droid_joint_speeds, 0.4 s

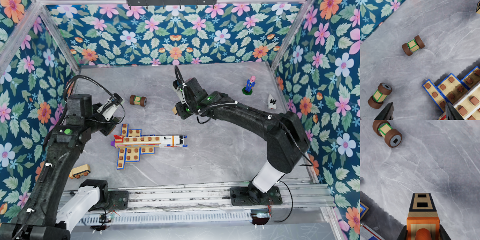R joints 41 95 73 -28 5 7, 342 -16 163, 51 35 -79, 56 -83 -1, 31. L joints -6 50 49 -40 12 36, 273 246 226, 69 -27 -67, -60 -73 -33, 53. Camera -148 10 877, 51 -2 -86, -3 -100 1

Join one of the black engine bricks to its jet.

[-0.09, 0.41, 0.57, -0.54, -0.16, -0.65, 1.00, 0.22, 0.30, 0.19, -0.30, -0.11, -0.32, 0.45]
